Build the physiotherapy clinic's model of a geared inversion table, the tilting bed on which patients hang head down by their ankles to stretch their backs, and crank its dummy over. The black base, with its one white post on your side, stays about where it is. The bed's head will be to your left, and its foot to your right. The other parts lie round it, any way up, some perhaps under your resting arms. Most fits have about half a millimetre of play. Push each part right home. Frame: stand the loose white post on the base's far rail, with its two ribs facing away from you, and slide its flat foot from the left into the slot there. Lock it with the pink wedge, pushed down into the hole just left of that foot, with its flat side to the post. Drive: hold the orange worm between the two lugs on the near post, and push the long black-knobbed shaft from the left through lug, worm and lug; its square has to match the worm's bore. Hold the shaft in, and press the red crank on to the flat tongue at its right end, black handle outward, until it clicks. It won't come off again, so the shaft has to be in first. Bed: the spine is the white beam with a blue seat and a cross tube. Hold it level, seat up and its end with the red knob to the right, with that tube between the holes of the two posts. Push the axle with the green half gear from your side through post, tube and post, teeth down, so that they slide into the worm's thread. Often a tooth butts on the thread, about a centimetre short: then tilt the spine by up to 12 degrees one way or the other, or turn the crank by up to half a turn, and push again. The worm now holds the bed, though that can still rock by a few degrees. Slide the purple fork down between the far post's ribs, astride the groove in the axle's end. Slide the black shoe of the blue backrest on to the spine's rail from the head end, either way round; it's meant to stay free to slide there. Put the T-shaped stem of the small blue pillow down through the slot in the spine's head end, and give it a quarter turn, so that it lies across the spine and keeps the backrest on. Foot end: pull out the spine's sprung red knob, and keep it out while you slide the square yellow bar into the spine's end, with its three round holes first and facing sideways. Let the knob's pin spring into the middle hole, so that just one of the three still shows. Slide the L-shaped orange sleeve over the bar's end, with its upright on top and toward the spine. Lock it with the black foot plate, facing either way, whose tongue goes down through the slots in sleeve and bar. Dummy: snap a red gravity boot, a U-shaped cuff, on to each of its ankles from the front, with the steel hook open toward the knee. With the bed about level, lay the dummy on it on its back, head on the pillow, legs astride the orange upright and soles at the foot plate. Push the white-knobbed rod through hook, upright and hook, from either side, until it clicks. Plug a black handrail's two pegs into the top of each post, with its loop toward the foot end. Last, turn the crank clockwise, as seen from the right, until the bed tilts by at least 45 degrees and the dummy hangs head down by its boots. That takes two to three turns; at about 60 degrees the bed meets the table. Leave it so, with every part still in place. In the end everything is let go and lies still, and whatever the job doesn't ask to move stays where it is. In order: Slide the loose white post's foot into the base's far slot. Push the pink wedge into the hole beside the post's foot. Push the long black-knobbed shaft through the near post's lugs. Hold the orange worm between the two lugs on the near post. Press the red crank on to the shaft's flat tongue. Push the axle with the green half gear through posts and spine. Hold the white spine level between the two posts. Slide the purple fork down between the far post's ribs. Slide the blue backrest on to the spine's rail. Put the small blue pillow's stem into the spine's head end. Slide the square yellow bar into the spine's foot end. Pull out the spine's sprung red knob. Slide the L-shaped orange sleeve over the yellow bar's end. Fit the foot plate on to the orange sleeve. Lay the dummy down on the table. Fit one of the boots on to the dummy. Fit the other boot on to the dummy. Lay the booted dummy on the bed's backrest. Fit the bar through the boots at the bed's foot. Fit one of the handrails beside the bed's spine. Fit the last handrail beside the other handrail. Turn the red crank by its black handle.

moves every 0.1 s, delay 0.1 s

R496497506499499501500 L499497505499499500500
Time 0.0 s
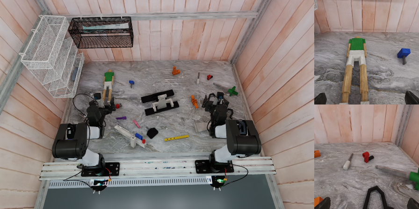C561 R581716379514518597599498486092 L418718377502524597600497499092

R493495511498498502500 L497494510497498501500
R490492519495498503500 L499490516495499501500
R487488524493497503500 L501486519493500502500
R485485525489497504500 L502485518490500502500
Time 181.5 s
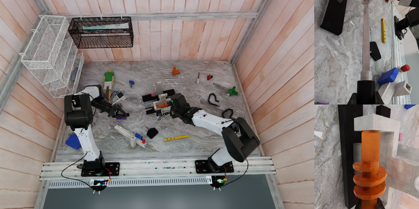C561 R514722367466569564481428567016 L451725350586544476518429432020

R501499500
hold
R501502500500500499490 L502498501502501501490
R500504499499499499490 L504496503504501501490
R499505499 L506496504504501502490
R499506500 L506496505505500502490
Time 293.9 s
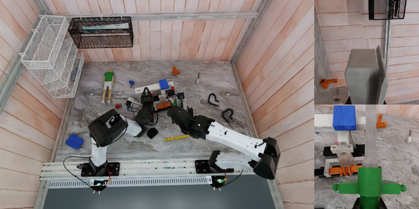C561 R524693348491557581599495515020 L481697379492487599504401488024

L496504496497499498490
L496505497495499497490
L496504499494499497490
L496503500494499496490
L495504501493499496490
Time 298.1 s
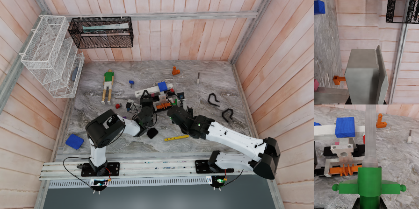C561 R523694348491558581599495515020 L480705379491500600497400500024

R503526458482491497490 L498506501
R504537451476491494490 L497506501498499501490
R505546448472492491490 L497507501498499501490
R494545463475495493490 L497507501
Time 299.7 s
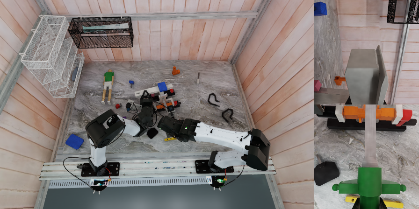C561 R516713332488583555596495528020 L480706379490501599498400501024

R503501497
R503501497
R503501497
R503500497
R503500497
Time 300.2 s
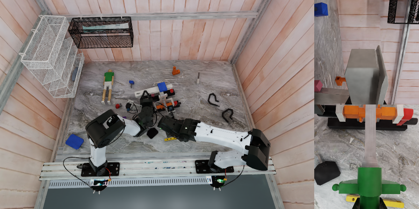C561 R516714331488583554596496528020 L480706379490502599499400502024

R503501498
R503502498
R503502498
R503502498
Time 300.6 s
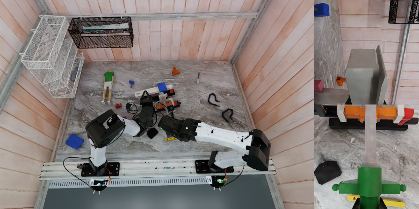C561 R516713331487583554596497528020 L480707379490502599499400502024

R501502502500500498490 L501498501501501500490
R500502507 L502497502501502500490
R499502508501500498490 L502498502
R498501508 L502498502
R495501507 L502498502
R494500508 L502498502
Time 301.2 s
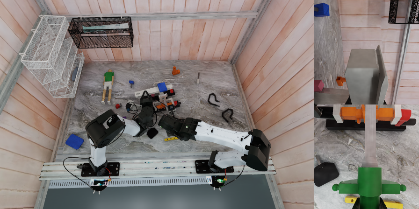C561 R517714333488583554596496527020 L480707379490502599499400502024

R493500509 L500498501
R493501510 L499498500501500500490
R494501510 L499498500
R494501509 L500498500
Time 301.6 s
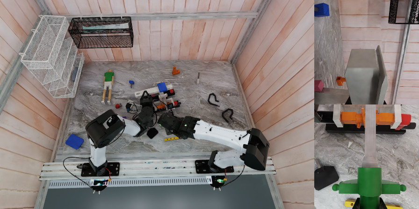C561 R516713335489583554596495527020 L480707379490502599499400502024

R494501509 L500498500
R493500509 L500498500
R493500509 L500498500
R493500509 L500498500
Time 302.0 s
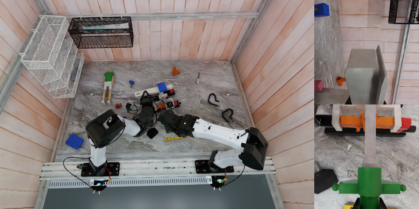C561 R516714337489583554596495527020 L480707379490502599499400502024

R493501509 L500498500
R493501509 L501498500
R494501508 L501498500
R494500508 L501498500
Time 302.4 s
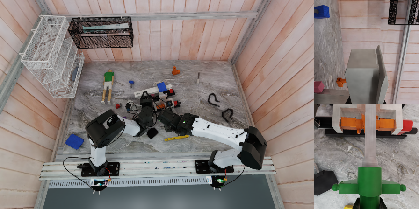C561 R515714338489584554596495528020 L479706379489502599499400502024

R496499503
R498499500
hold
hold
hold
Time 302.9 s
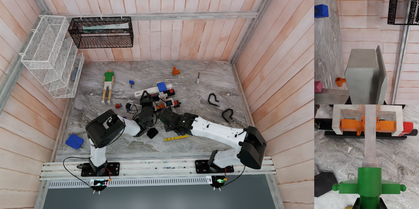C561 R515714339489584554596495528020 L479706379489502599499400502024

hold
hold
hold
hold
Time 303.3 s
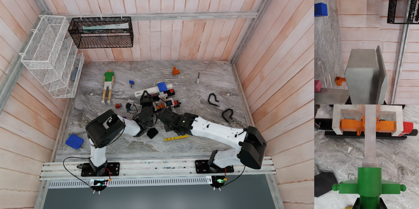C561 R515714339489584554596495528020 L480706379490502599499400501024

R497500507
R495500512
R493500515500499501490
R492499516
R492499513
